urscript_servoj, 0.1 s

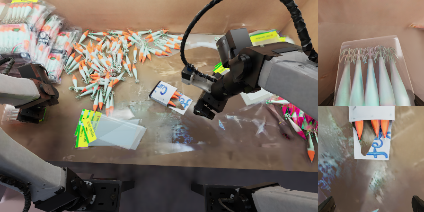R joints 14 88 60 -50 -13 -46, 286 -124 94, 14 26 -95, 87 -49 -1, 93. L joints 29 114 50 3 -50 -54, 266 523 13, -10 82 -57, 99 11 -1, 78. Camera 56 -1 549, 42 4 -91, 4 -100 -2
servoj([0.2365, 1.5431, 1.0387, -0.8672, -0.2253, -0.8036]) # right
rq_move(1) # right
servoj([0.5041, 1.9933, 0.8663, 0.0466, -0.8742, -0.9435]) # left
rq_move(42) # left

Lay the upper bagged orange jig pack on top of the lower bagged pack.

rq_move(0) # right
servoj([0.5059, 1.9332, 0.8596, 0.0027, -0.8695, -0.9298]) # left
rq_move(57) # left
